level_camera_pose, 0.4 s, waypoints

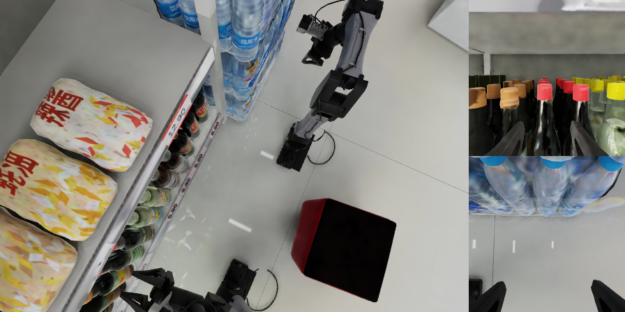R 274 736 538, -40 89 23, 41 -5 91, 92. L -255 609 -208, -81 -40 42, 46 0 89, 51. Camera 957, 0 98 19, 100 0 0
R569684384460589523541495591092 L436652198419460542546500589051

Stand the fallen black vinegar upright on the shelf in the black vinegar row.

L437651197419457540544500590052
